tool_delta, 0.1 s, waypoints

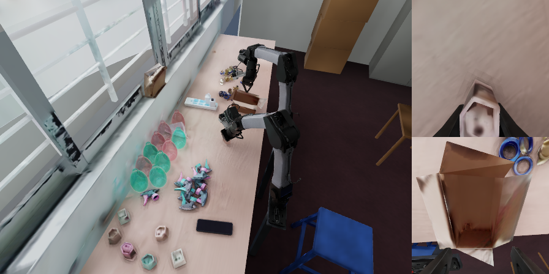R 271 784 1178, 1 100 -1, 38 1 92, 70. L 120 885 844, -21 86 46, 86 -7 51, 37. Camera 949, 0 73 69, 100 0 0

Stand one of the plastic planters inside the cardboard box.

R500500501500500500499 L490489524506499499488
